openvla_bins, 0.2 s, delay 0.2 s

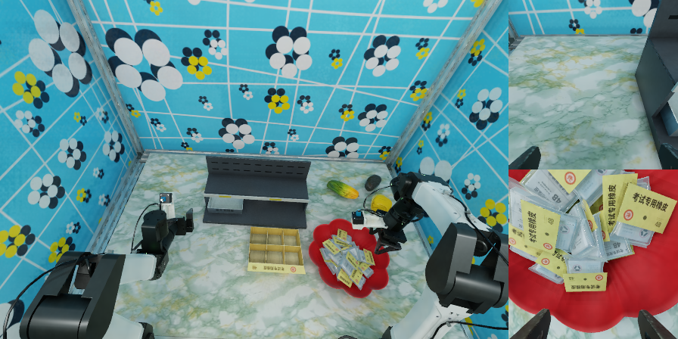R 380 226 757, -23 76 61, 17 -59 79, 69. L -265 142 825, 0 -41 91, 100 2 1, 93. Camera 797, 3 -67 -74

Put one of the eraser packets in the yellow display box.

128 128 127 129 128 127 192 128 128 128 128 128 128 255
